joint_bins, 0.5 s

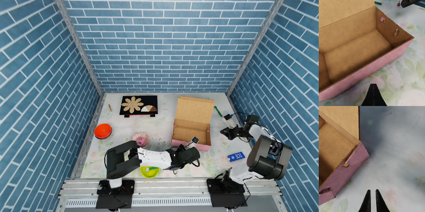R joints -30 86 51 -41 -38 -53, 301 -356 98, 46 44 -77, 51 -84 -18, 9. L joints -76 104 59 1 -30 -21, 187 -121 106, 63 -49 -60, -65 -76 -6, 0. Camera -135 77 889, 64 -2 -77, -1 -100 1

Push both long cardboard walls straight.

122 173 149 130 88 73 0 118 153 113 195 116 140 0
